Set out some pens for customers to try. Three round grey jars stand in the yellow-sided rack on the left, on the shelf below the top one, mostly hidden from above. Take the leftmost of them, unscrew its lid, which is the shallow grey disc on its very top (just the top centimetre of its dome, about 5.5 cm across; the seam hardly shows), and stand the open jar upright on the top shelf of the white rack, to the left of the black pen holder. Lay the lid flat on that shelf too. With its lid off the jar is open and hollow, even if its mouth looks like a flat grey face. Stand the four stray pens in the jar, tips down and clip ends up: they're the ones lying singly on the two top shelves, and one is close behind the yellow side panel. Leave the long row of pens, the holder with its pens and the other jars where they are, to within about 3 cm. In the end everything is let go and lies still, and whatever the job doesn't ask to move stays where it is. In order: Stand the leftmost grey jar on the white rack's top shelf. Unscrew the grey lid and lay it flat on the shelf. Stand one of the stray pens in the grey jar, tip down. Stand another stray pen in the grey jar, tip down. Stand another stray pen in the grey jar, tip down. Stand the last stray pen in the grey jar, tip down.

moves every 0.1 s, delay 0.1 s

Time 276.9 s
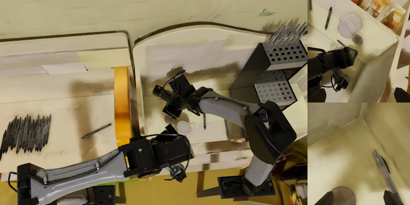C564 R515712348460587529547492588067 L506671299519583553424546454091

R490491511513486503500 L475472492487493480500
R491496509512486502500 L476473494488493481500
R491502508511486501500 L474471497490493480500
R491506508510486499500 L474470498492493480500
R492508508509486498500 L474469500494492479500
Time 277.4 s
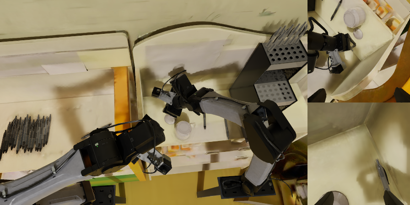C564 R513712350456585531535485592067 L495660300529583548439555443091

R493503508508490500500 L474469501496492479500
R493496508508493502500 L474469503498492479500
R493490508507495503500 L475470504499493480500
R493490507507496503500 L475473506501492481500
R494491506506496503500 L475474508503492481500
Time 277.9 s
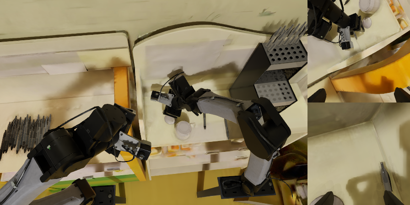C564 R513716350457585529527481594067 L480650305536576554462564434091

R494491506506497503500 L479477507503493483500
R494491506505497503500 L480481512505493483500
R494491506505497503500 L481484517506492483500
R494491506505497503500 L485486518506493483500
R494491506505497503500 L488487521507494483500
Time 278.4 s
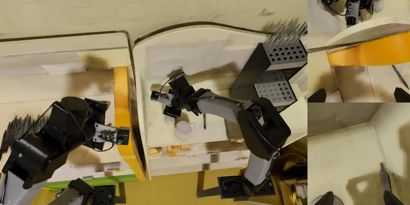C564 R513716351456585529527481594067 L464649311531573561485568428091

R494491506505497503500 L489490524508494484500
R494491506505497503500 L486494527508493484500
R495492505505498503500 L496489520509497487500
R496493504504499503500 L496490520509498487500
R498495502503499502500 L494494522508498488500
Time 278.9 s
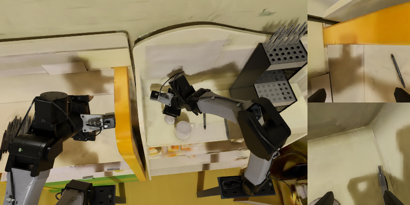C564 R512715352455584531525479594067 L453654319526571565505566425091

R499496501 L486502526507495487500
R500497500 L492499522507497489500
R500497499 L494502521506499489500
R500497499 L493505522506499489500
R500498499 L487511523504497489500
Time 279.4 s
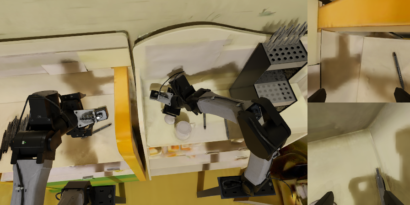C564 R511715352454583532525478594067 L444663325523572565521562424091

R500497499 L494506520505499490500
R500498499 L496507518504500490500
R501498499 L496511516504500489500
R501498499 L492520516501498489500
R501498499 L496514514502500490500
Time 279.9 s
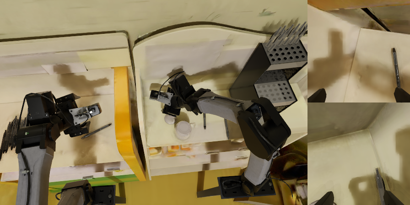C564 R511714352453583532525478594067 L436676328523576560533552421091

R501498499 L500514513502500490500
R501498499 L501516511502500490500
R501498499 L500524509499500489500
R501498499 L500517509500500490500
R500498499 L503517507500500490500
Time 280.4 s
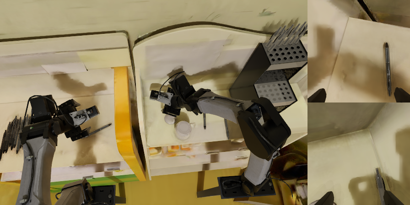C564 R511715352454583532525478594067 L433689327525581553539541418091

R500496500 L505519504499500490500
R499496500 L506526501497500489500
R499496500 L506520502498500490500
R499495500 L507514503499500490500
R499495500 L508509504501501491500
